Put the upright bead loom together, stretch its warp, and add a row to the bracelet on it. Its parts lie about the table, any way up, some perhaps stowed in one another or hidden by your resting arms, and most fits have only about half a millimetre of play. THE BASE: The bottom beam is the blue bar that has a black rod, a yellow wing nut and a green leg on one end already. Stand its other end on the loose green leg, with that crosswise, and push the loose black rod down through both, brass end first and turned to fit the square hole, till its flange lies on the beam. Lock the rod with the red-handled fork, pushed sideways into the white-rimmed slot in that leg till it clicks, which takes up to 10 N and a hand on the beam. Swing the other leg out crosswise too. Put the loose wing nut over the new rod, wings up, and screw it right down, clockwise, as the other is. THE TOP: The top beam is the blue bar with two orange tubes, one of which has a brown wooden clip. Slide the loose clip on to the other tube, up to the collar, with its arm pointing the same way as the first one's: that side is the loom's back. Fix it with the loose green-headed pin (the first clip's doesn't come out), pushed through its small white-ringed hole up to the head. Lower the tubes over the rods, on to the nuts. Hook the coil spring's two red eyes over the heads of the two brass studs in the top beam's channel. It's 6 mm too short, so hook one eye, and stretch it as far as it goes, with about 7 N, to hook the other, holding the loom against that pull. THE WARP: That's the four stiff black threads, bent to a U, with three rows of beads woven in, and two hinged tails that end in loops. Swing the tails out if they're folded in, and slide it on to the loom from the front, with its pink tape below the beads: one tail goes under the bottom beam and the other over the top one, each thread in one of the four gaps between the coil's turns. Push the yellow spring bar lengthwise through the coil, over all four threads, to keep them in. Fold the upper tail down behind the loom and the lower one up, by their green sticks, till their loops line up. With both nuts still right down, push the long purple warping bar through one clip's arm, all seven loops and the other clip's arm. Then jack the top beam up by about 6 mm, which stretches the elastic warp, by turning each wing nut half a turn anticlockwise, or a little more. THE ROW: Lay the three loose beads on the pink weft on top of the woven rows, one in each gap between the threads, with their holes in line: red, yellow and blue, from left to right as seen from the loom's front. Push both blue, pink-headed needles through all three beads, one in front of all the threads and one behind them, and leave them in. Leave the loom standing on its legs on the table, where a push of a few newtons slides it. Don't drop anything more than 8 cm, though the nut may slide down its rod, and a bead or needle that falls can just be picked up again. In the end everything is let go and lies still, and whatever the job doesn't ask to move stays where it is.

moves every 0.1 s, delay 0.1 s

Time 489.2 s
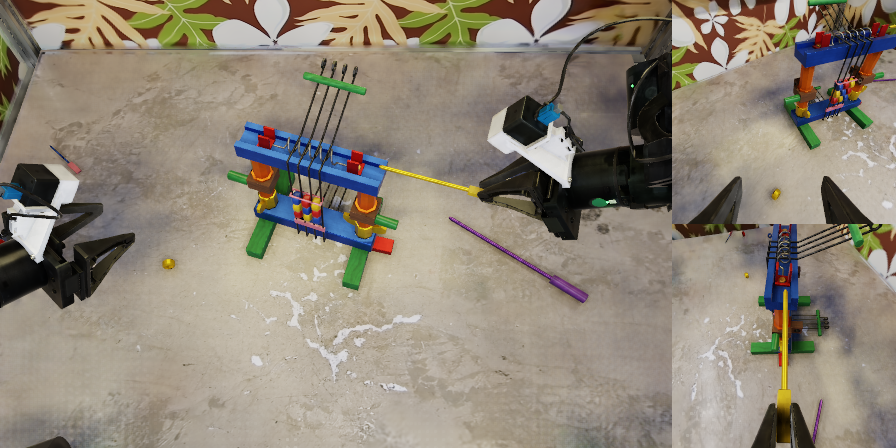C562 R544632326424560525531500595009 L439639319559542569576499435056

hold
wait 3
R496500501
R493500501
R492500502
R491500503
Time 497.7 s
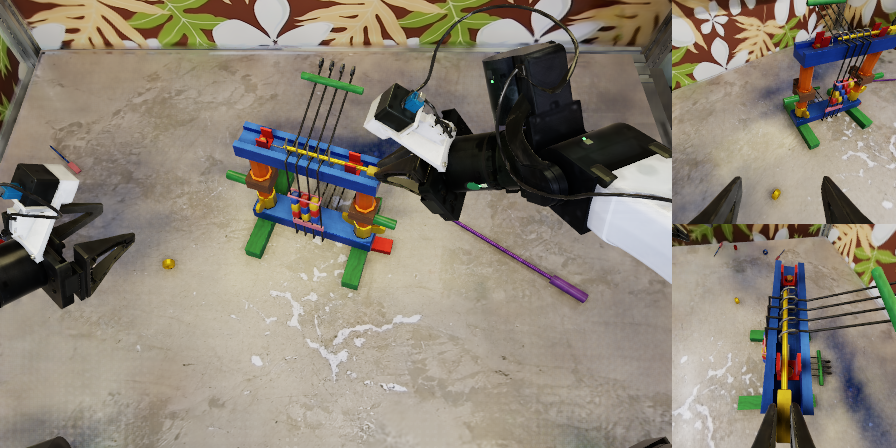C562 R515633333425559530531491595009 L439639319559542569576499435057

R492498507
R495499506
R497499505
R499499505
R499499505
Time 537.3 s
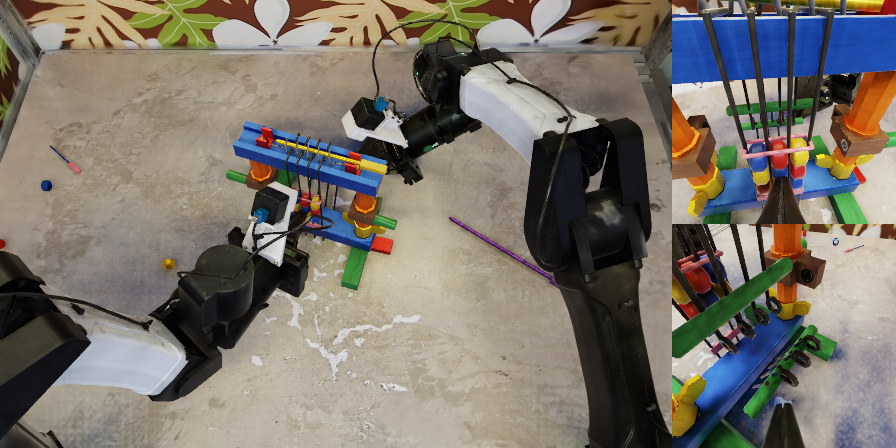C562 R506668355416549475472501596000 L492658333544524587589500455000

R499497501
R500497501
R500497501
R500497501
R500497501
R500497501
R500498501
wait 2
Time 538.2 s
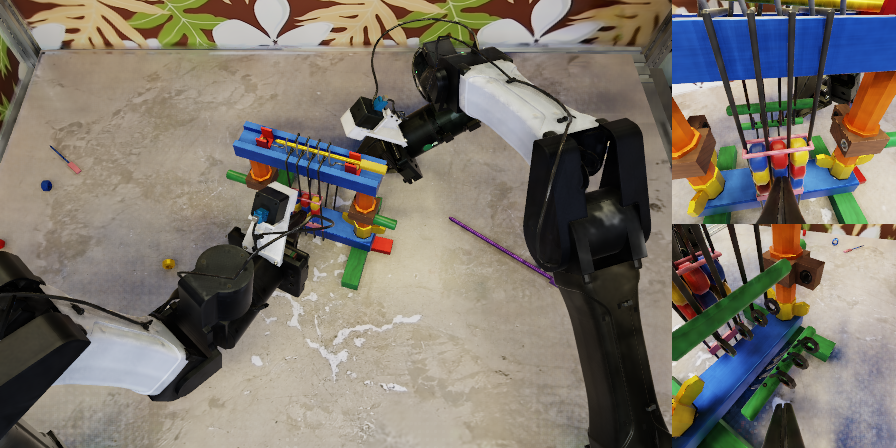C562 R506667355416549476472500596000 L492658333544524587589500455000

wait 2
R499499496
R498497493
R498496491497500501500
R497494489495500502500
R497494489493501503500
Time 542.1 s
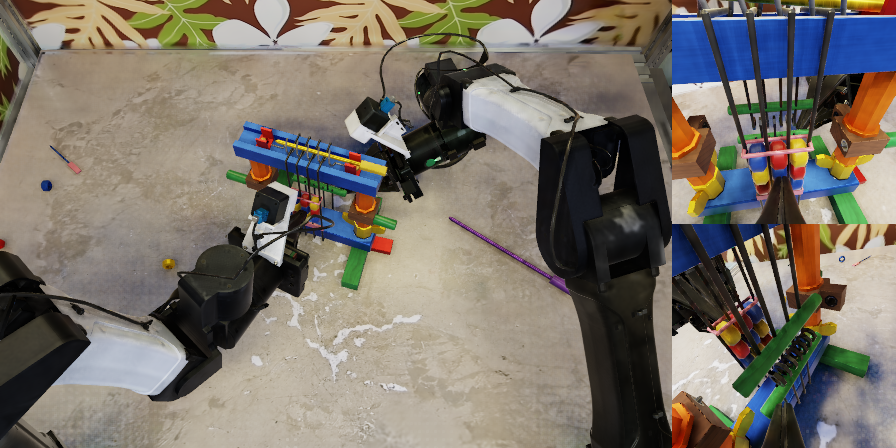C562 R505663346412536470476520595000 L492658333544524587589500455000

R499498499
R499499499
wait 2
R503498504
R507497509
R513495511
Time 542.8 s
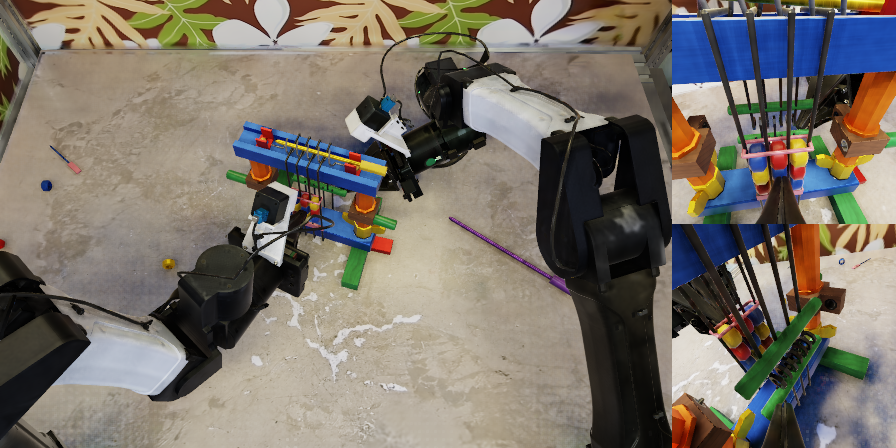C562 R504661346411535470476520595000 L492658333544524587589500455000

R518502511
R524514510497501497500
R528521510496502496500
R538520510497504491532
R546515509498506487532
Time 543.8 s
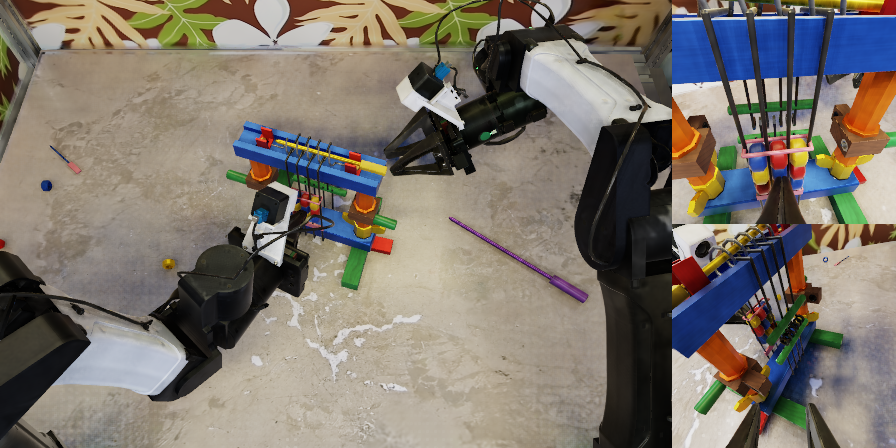C562 R522651350412542477485521597031 L492658333544524587589500455000

R557506498498509477500
R559508496497510477500
R559508494497510476500
R559508492496510476500
R559507490496510476500
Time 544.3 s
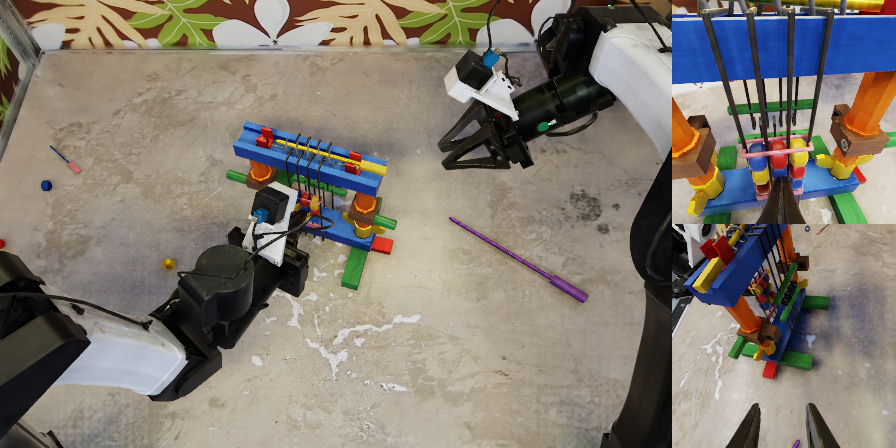C562 R539646348419557487500522597031 L492658333544524587589500455000

R559507487496510476500
R559507483495511476500
R555508484495510477500
R551507479495511475500
R549507474496512473500
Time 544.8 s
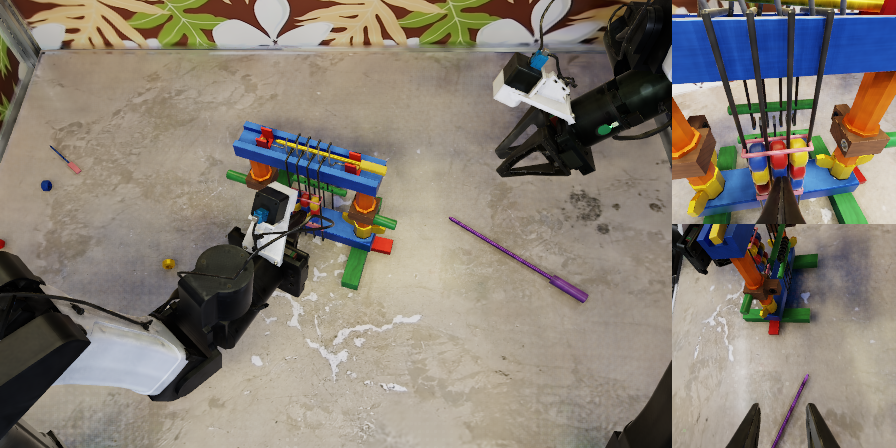C562 R555642342430572495517523596031 L492658333544524587589500455000

R540509479496510477500
R536507480500511475500
R534510479501512474500
R534512472501515471500
R534509474505516470500
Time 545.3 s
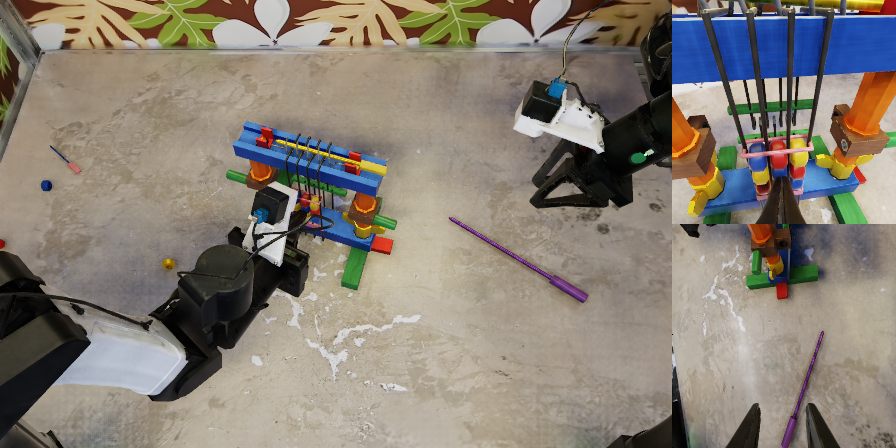C562 R563640329447585501532520593031 L492658333544524587589500455000

R533510477507518470500
R535512479508519471500
R537516485509521473500
R539517488510521475500
R540522496509519480500
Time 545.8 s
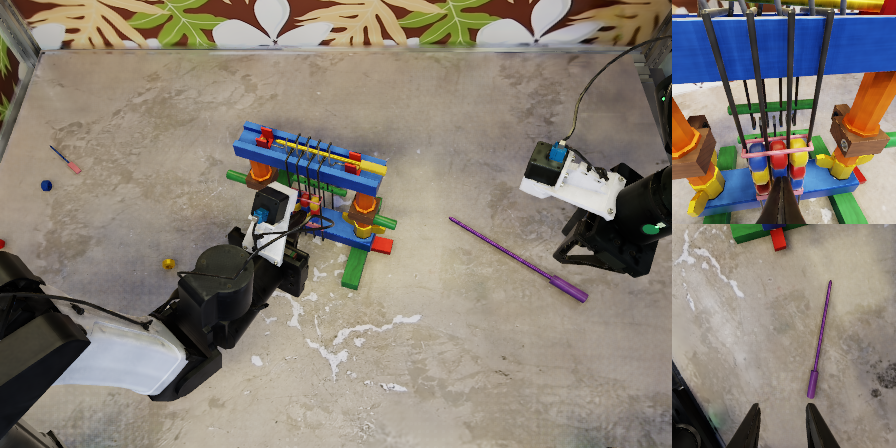C562 R568641312471595514550503587031 L492658333544524587589500455000

R541525502508516485500
R542533511506511493500
R543539517504507500500
R533528519505503500500
R528529521507498505500
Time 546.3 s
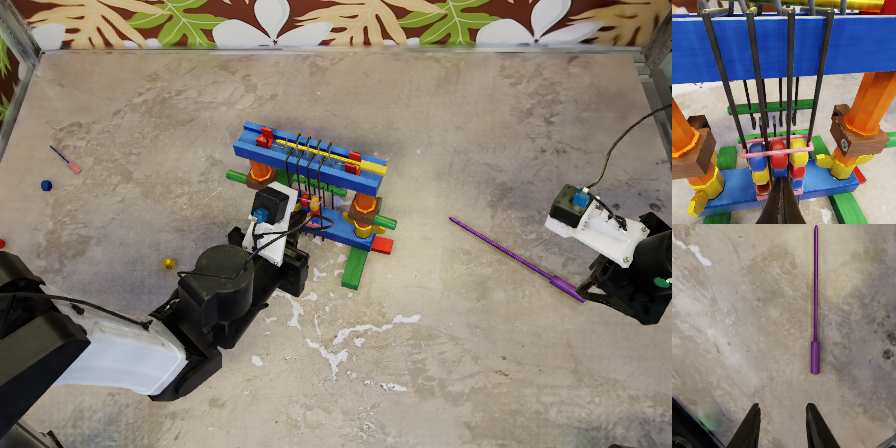C562 R579652306478595521563498578031 L492658333544524587589500455000

R526530520508495509500
R526529517506496508500
R524529515508496508500
R520525514510495507500
R521526511510496507500
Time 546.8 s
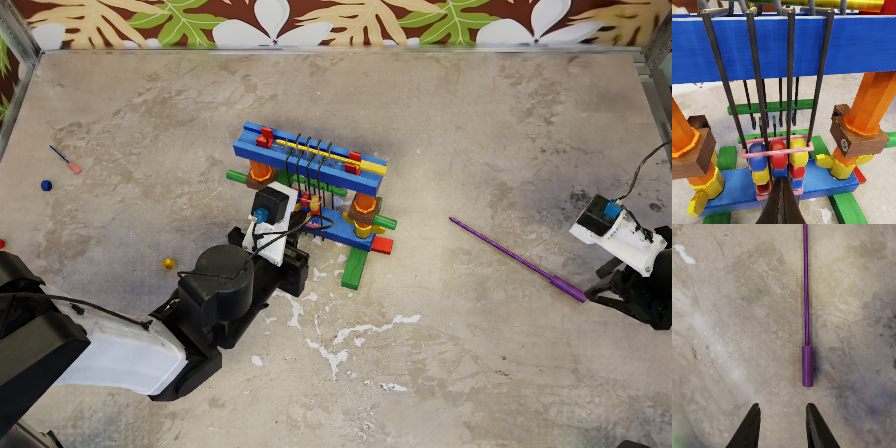C562 R584661309463589525562503579031 L492658333544524587589500455000

R519521510507497504500
R515518510507497501500
R514517509506498500500
R514520506504499500500
R515520505503501500500
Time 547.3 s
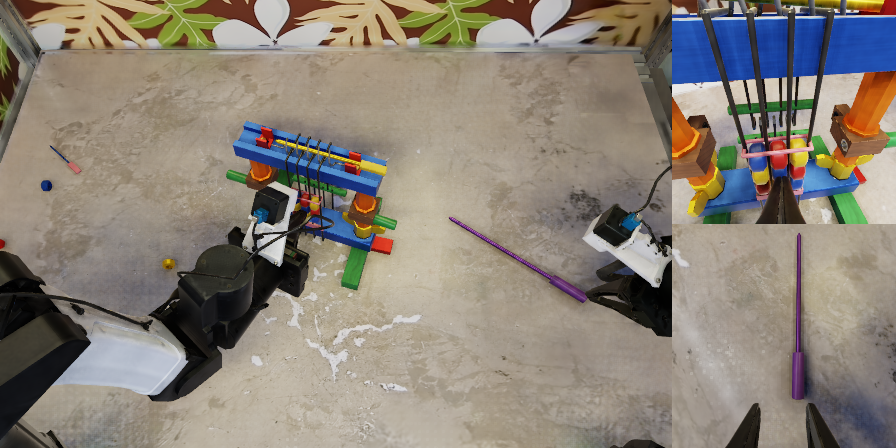C562 R586666311454583532559502581031 L492658333544524587589500455000

R515520505502501500500
R514519505502501499500
R514519504502501499500
R514518503
R514515503
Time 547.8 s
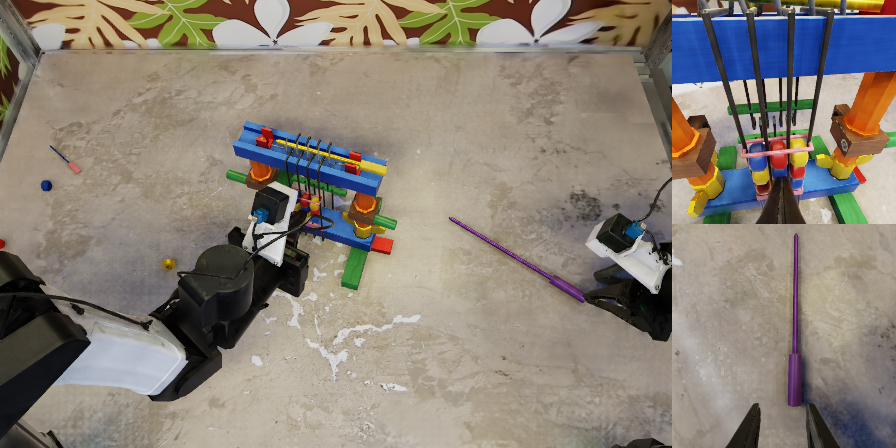C562 R587670312451580535559501581031 L492658333544524587589500455000

R513513503
R512512501499501497500
R512512500498501497500
R512512500498501497500
R512512499498502497500
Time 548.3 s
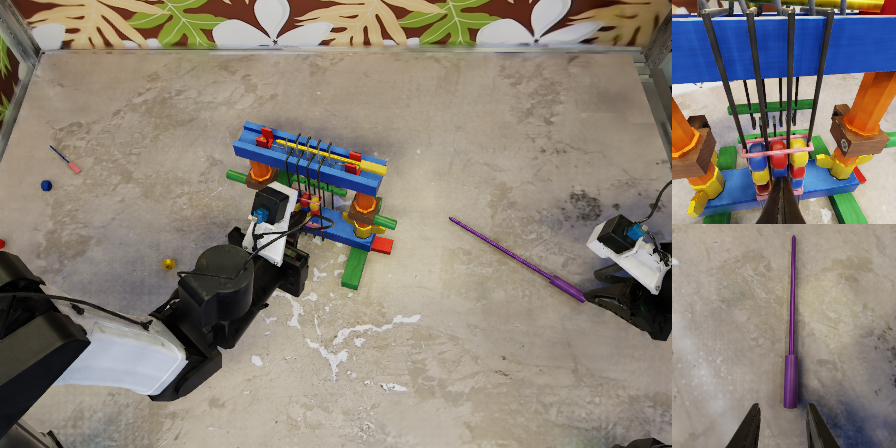C562 R588670313450579536558499581031 L492658333544524587589500455000

R511510500498502497500
R508507499498501497500
R506505499498500497500
R504503499
R503501500
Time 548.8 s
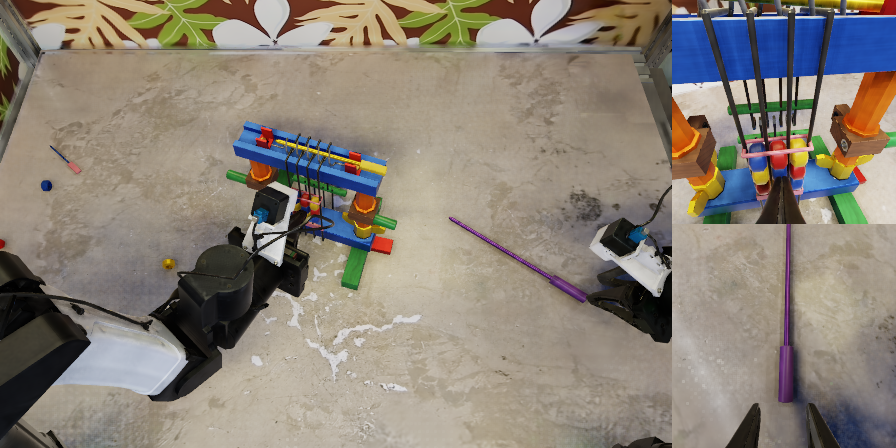C562 R590673313452580536559500581031 L492658334544524587589500455000

hold
hold
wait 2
R499501502
R498504503
R497505503
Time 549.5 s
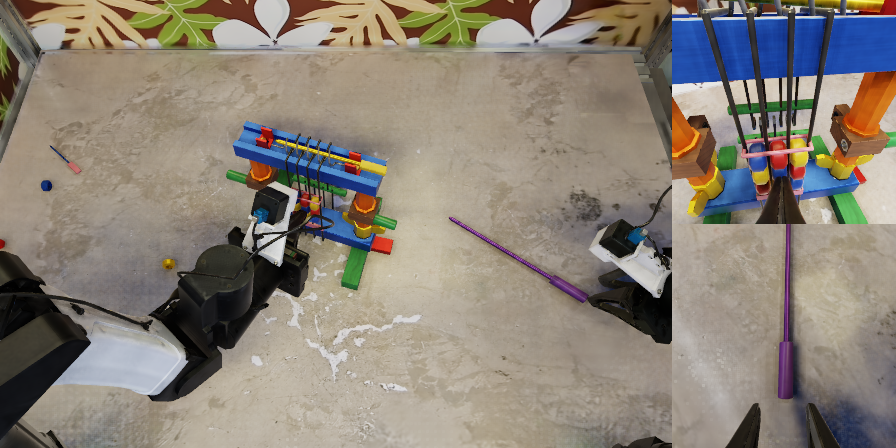C562 R591674313453581535559500581032 L492658334544524587589500455000

R496507503
R494508503
R493509501
R492510500
R492510500
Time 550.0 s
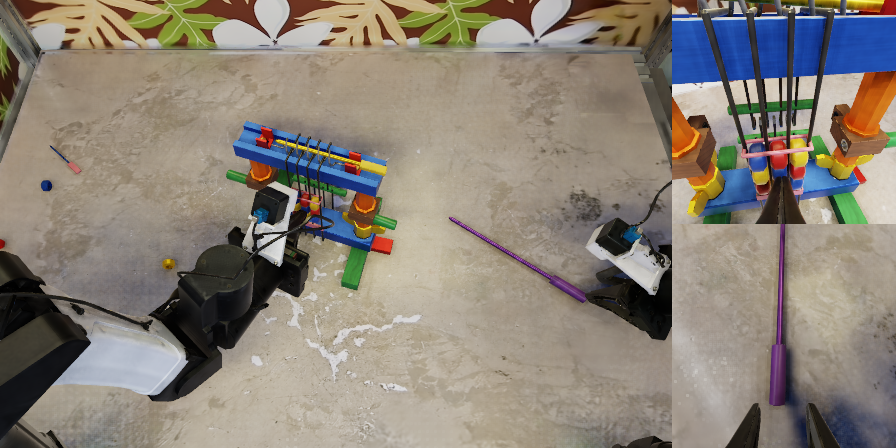C562 R591675315453581536559498581032 L492658334544524587589500455000

R492510500
R493510500
R493511500
R493510500
R492510500
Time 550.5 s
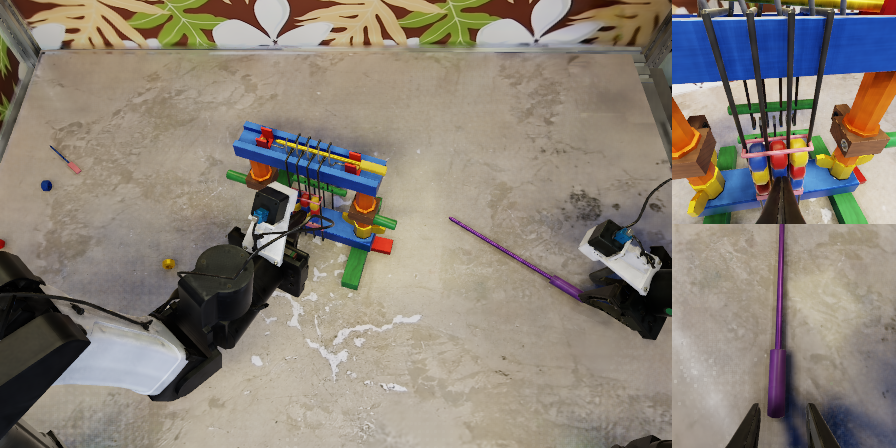C562 R590678315453581536559498581032 L492658334544524587589500455000

R492510501
R492510500
R493510500
R493510500
R493509500
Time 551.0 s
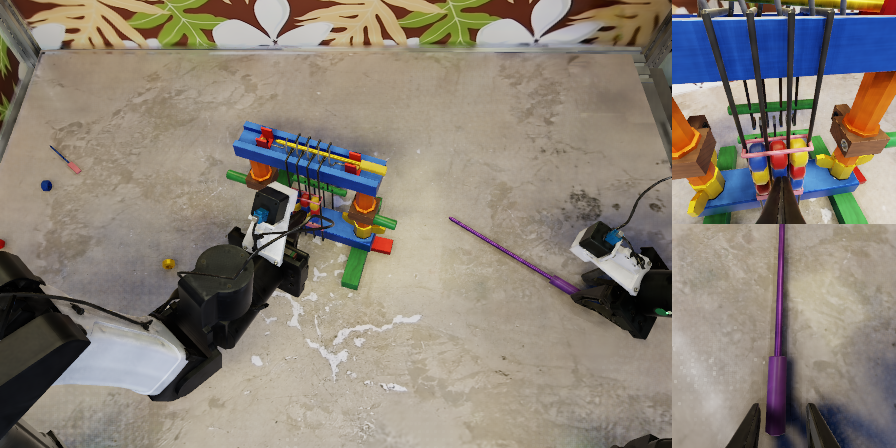C562 R588681317453581536559498581032 L492658334544524587589500455000

R493507499
R494505498
R495504497
R495504496
R494504496
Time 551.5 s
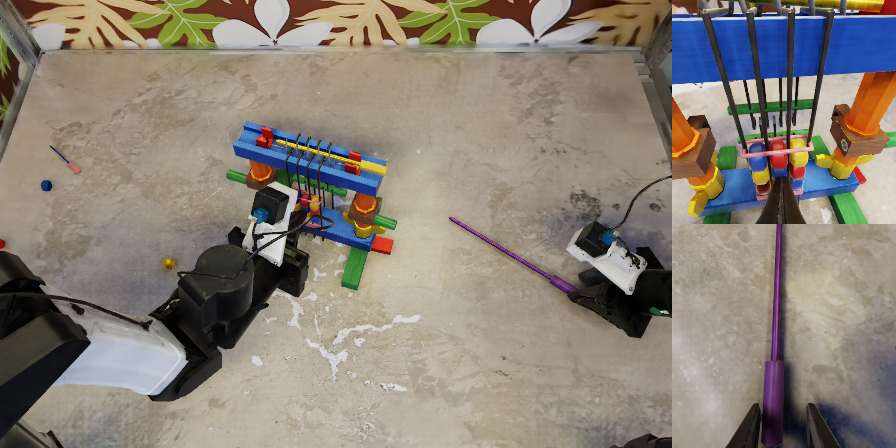C562 R588682317454581537559498580032 L492658334544524587589500455000

R494504496
R495503497
R498501498
R498501498
R498501498
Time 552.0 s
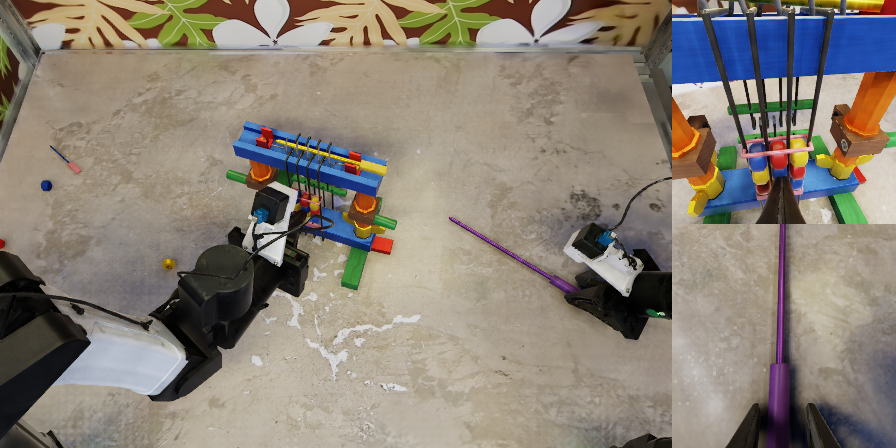C562 R587683317453581536560499580032 L492658334544524587589500455000

R498501498
R499501498500500501468
R499501498499500500468
R501501499500500499487
R501501499500500499487
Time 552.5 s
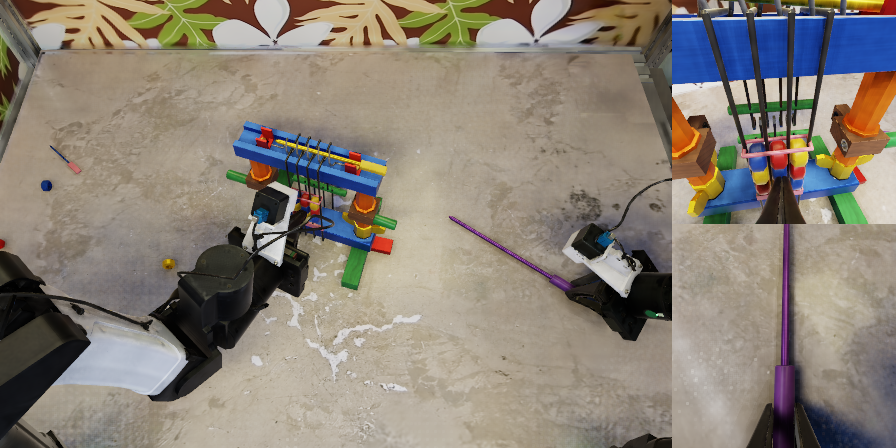C562 R586683316452580536560500580014 L492658333544524587589500455000

R501501500500500499487
hold
hold
hold
R501501499
R501501499
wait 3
R499486499499500500490 L496499496501501500500
R497471498498500501490 L493498491
R497469499 L493498491
R491463501496499505490 L493497494503506500500
R483463499492498510490 L492497498504509500500
R476464495489498513490 L488501500506515502500
R473465493488499515490 L490504502507519503500
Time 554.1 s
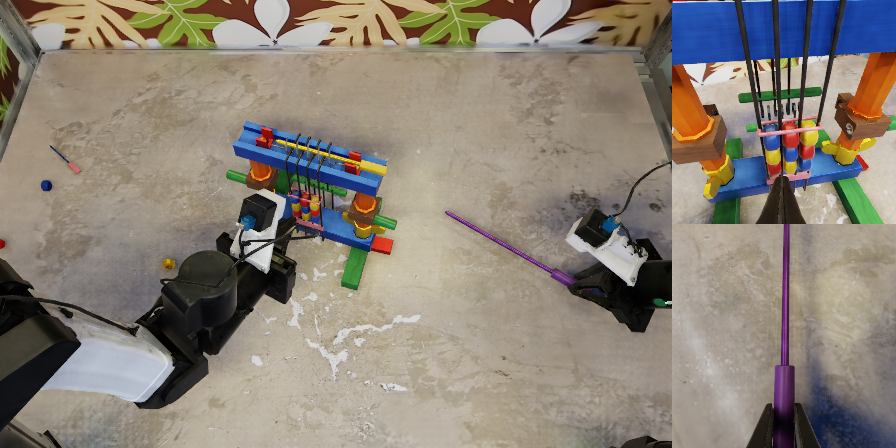C562 R583674316449581529558507581014 L487659332546524585588501452000

R473469491488499515490 L493506502508523503500
R475470492489500515490 L497509499507526504500
R479471495491500514490 L498508496508527504500
R481473495492501513490 L499506495509528503500
R482474496493501512490 L501506496509528503500
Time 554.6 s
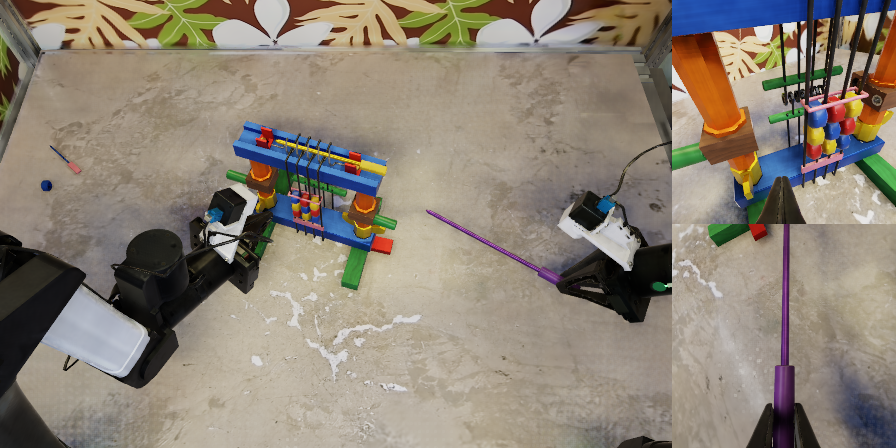C562 R576667312440578517554525580014 L479663336561523576577507437000

R482474497493501512490 L503505498509528502500
R484475500495500510490 L509501500509524502500
R486476502496500509490 L514502499507519501500
R489481505499498507490 L519504499504514501500
R492484509501497505490 L521506501502510501500
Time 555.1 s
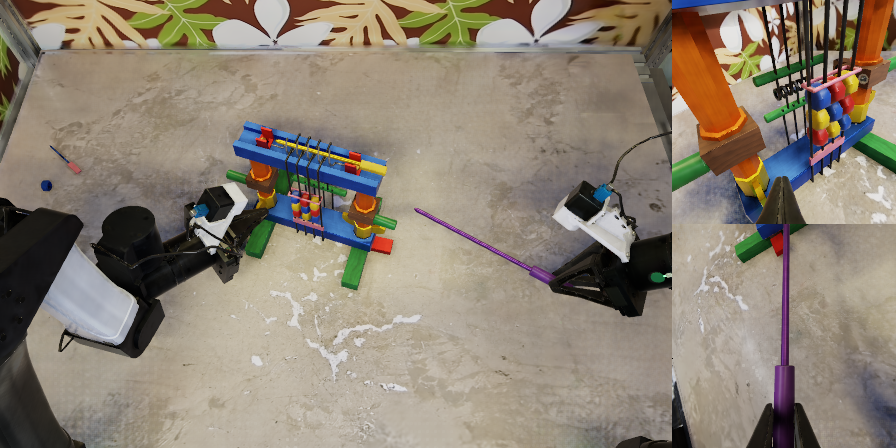C562 R572662311435575509551535579014 L478665339576519562561515422000

R495487512503496504490 L522506503501507500500
R496488514505494502490 L524507503500505500500
R497489514506493501490 L516509501499503501500
R498490514507493501490 L508507501
R499491514506493500490 L502506501
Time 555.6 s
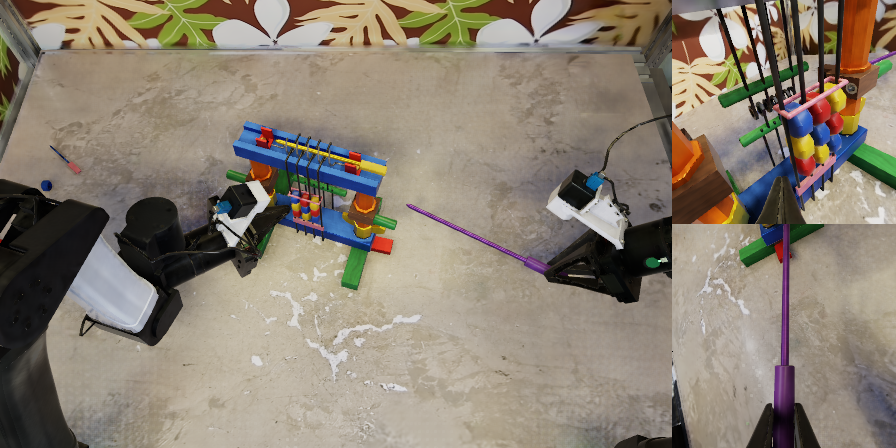C562 R570661314434575506546534582014 L486666340580517557555517418000

R500492514505493500490 L501506501
R499490513502492501490 L501506501
R498489512499492501490 L502506500
R497488511496491502490 L502506500
R495487509495491503490 L501506499
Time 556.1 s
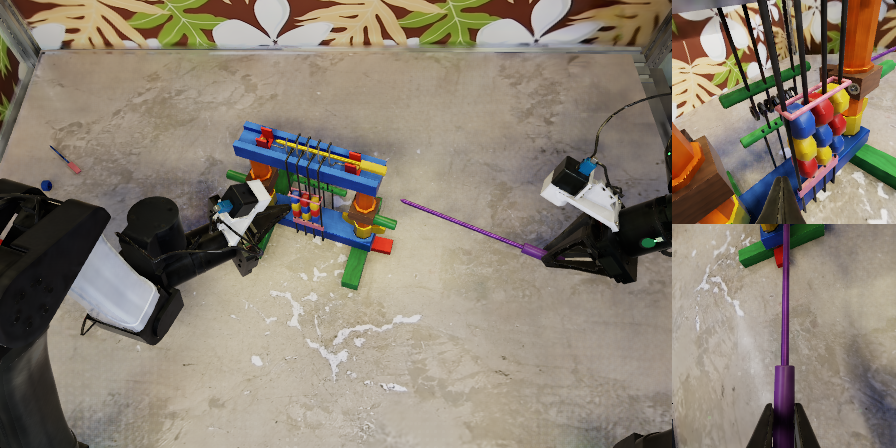C562 R570660319434575502540532586014 L486666340580518558555517418000

R496488504496493503490 L501504499
R494489500497495503490
R493489499497497503490
R491490502498497502490
R491490504498498502490
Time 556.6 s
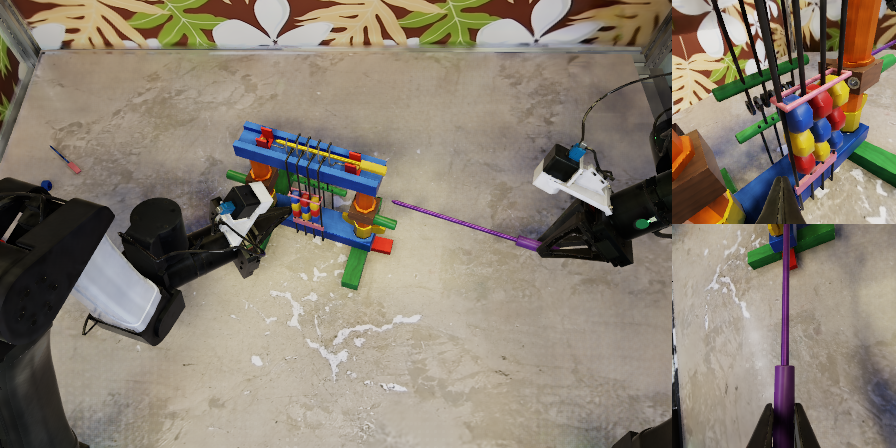C562 R569659322434574494533536587014 L486667340580519557555516418000

R491491504498498502490
R493491504498500502490
R496491503
R498491502
R499491502
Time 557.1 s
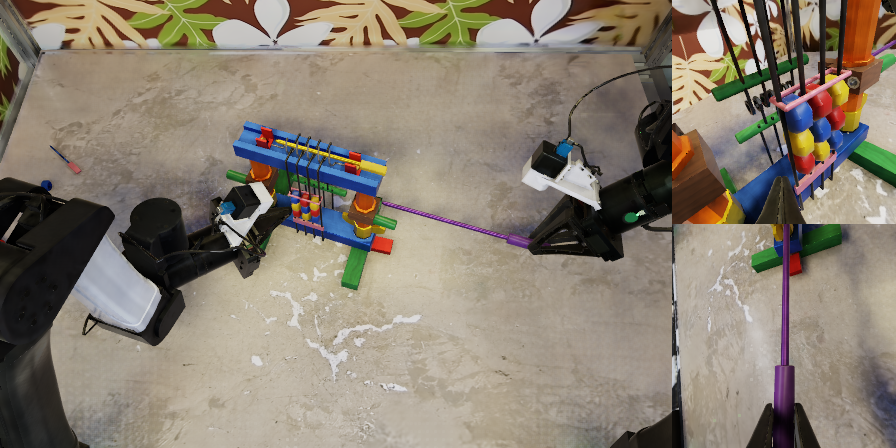C562 R566659322434574492531537587014 L486667340580519557555516418000

R499491502
R499491502
R499492502
R498495501
R498497500
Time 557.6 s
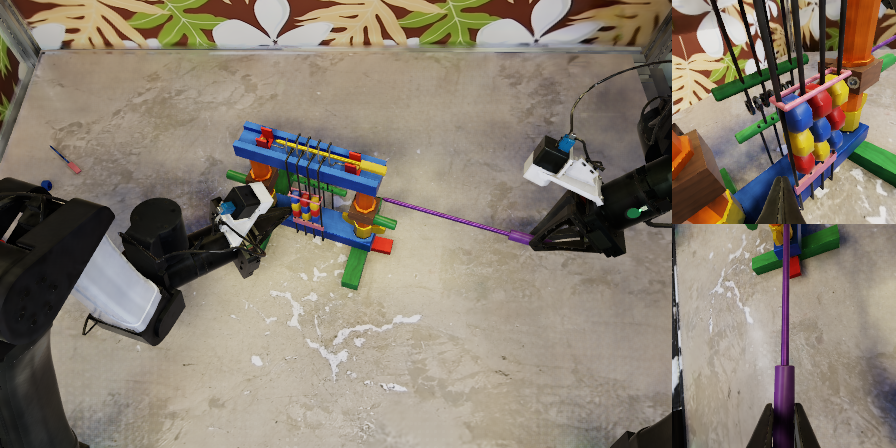C562 R566658323434574492531538587014 L486667340580519557555516418000

R498498500
R499498501
R499499501
hold
hold
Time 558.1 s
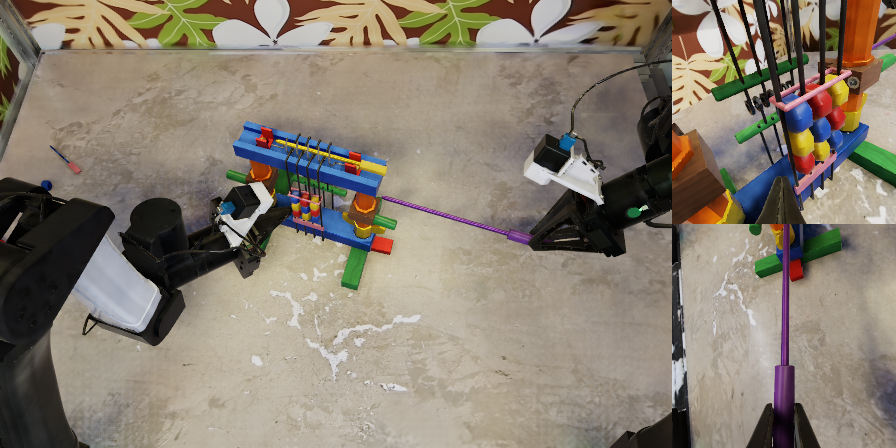C562 R566657323433573491531539587014 L486667340580519557555516418000

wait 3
R499500501
R498500502
R497500502
R495500503
R494500503
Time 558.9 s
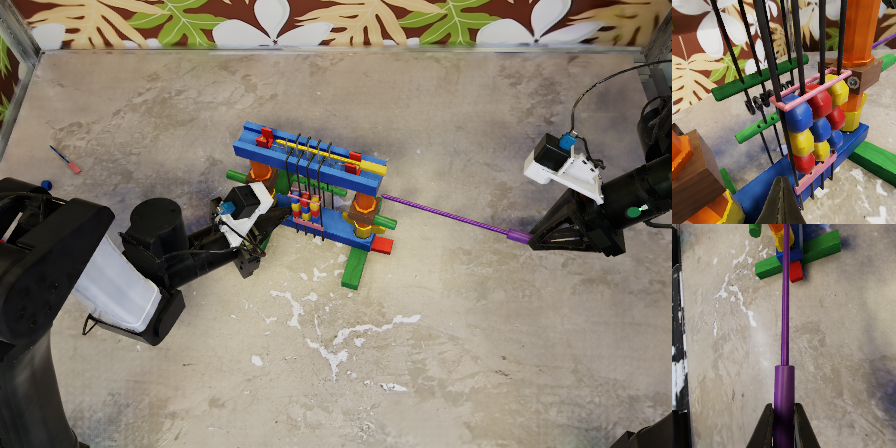C562 R565657323432573491531539586014 L486667340580519557555516418000

R494500504
R495500503
R497500503
R498500503
R498500503
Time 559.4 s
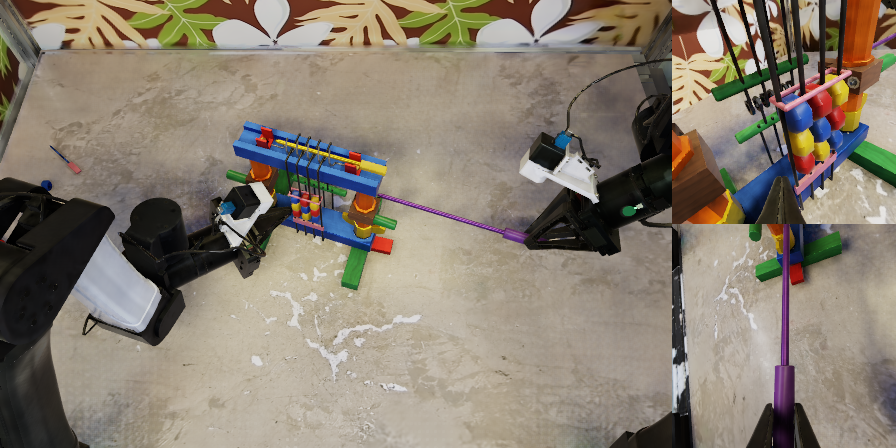C562 R564657323432573491531540586014 L486667340580519557555516418000

R498500503
R498500502
R499500502
hold
hold
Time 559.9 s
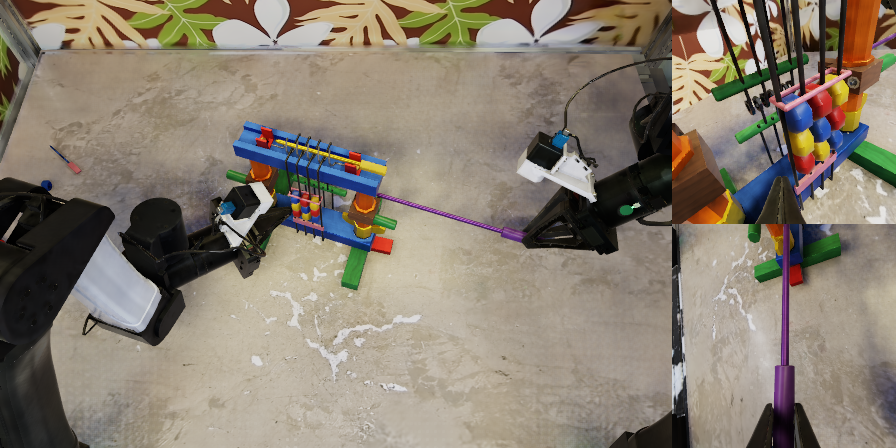C562 R564657324432573491531539587014 L486667340580519557555516418000

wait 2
R497499501
R494499502
R492499503
R492499503
R493499503
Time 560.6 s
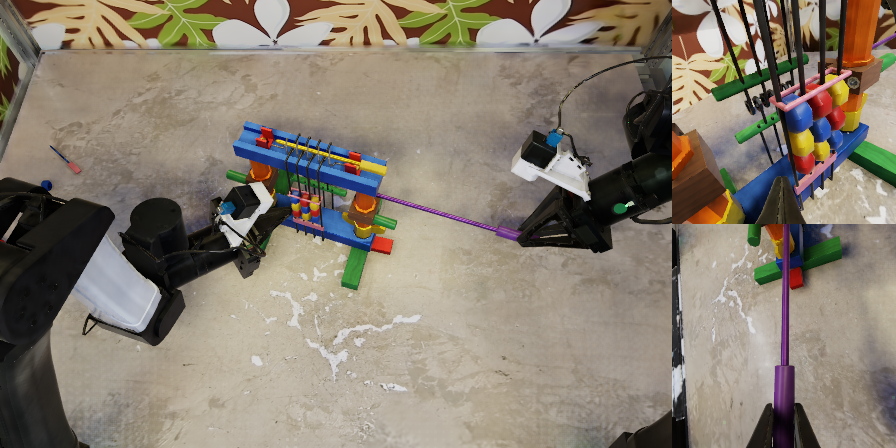C562 R562657324432573491531539587014 L486667340580519557555516418000

R492499503
R492499503
R492499503
R492499503
R492499504
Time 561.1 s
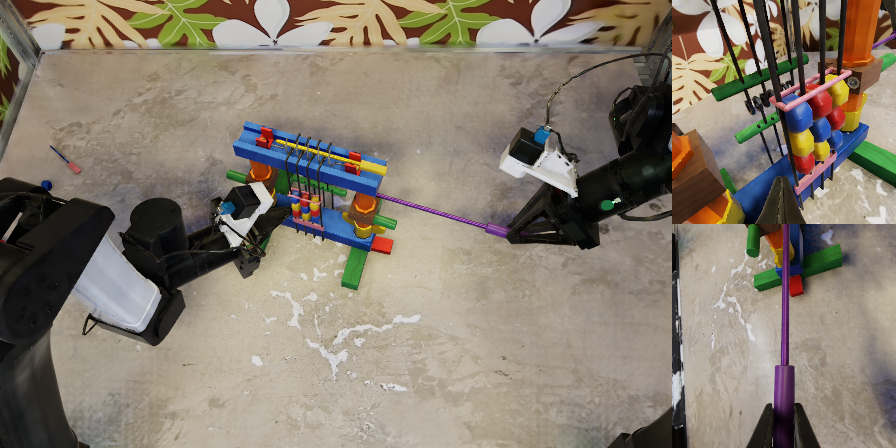C562 R559657325432573491531539587014 L486667340580519557555516418000

R492498504
R492498503
R492499503
R492499503
R491499504
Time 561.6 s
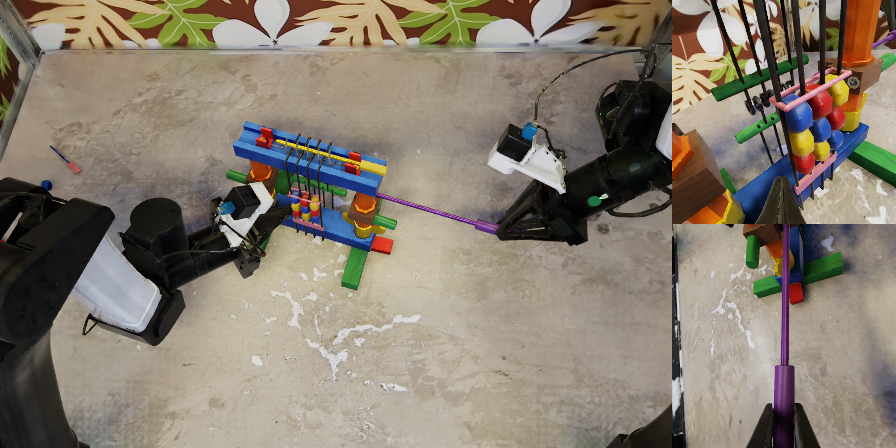C562 R555657326433573491531539587014 L486667340580519557555516418000

R492499504
R492499504
R492500503
R491500504
R491500504
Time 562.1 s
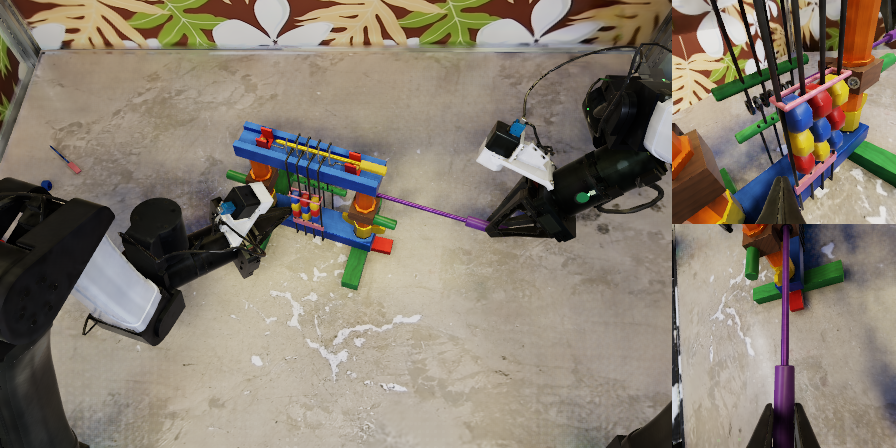C562 R552657327433574491531539587014 L486667340580519557555516418000

R494500503
R497500502
R498500501
hold
hold
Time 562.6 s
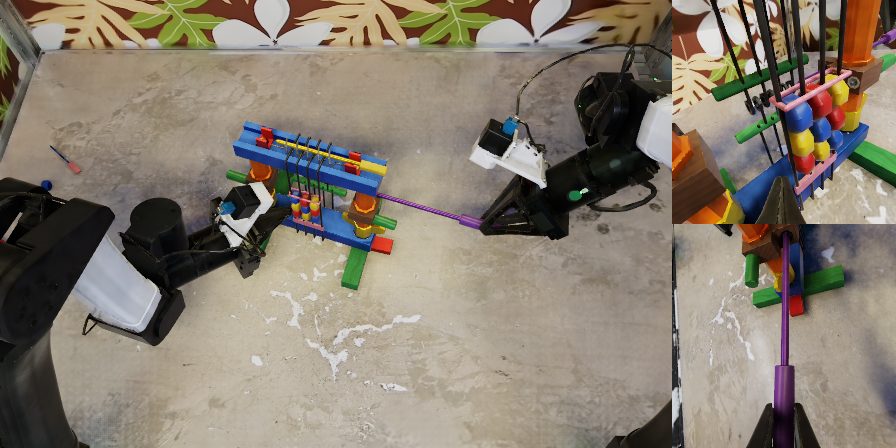C562 R551657328433574492532539587014 L486667340580519557555516418000

hold
hold
L501500500
L502500499500501500500
L502500499
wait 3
R497500501
R495500502
R492500503
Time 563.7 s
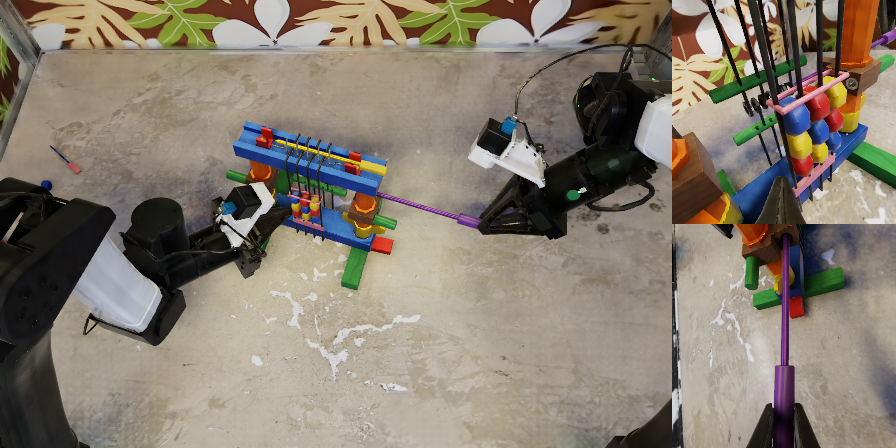C562 R550657328432573492531539587014 L486667340580519557554516418000

R492500503
R492500502
R492500502
R492500502
R492500503
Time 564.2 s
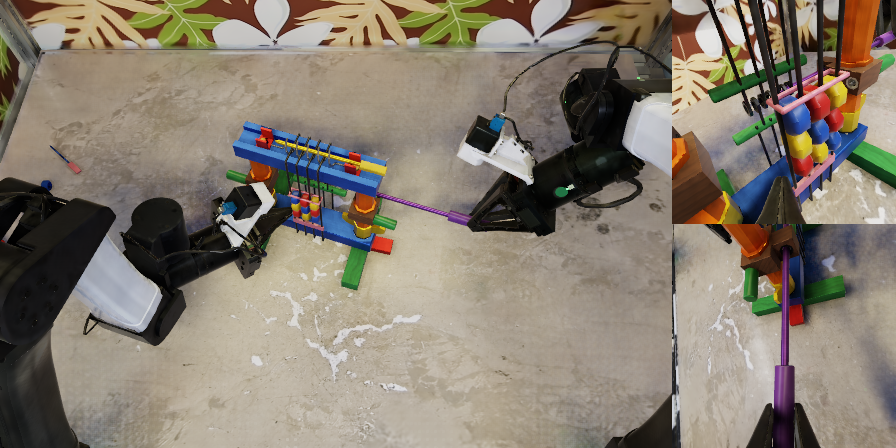C562 R547657329433573492531538587014 L486667340580519557554516418000

R492500503
R492500503
R491500503
R492500503
R492500503
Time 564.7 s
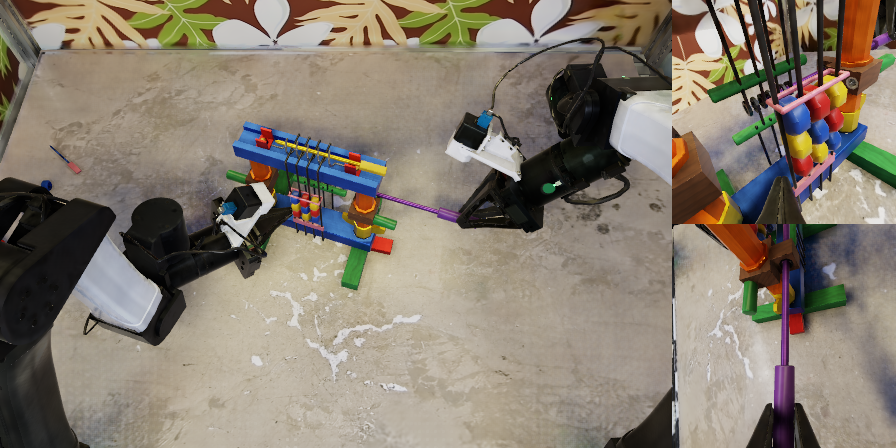C562 R543657330432573492531538587014 L486667340580519557554516418000

R492500503
R492500503
R492499503
R492500503
R492500503
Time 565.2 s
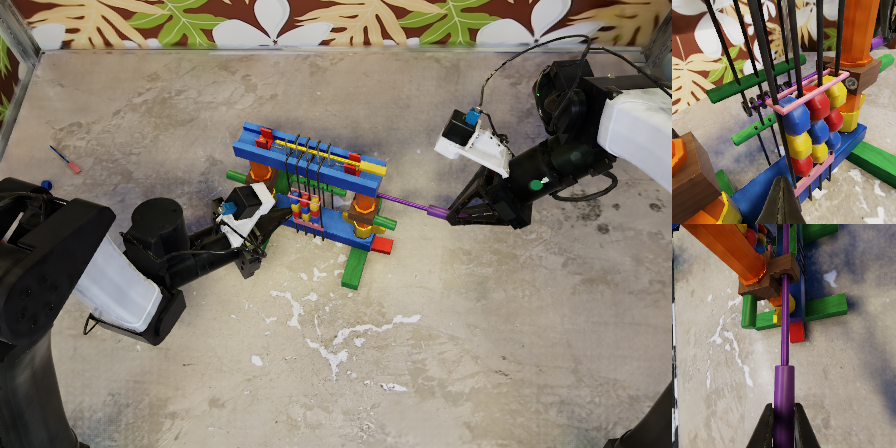C562 R540657332432573492531539587014 L486667340580519556554516418000

R491500503
R492500503
R492499503
R492499504
R491500504
